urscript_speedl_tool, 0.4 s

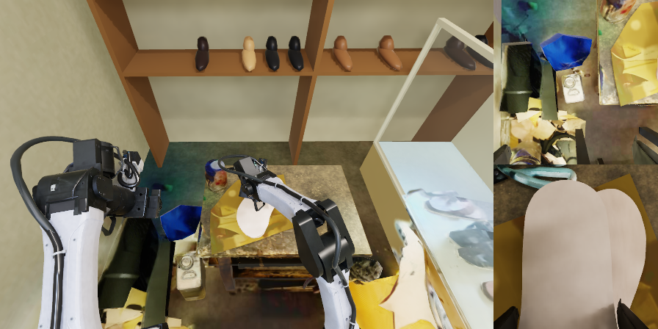R 39 744 523, 11 84 54, 97 2 -23, 75. L -268 512 321, 1 89 46, 100 0 -2, 91. Camera 823, 0 75 66, 100 0 0

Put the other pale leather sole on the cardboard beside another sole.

speedl(in_tool([-0.039, -0.105, -0.017, -0.06, 0.00, 0.06]), a=5) # right
rq_move(158) # right
speedl(in_tool([0.000, 0.000, 0.000, 0.00, 0.00, 0.00]), a=5) # left
rq_move(0) # left
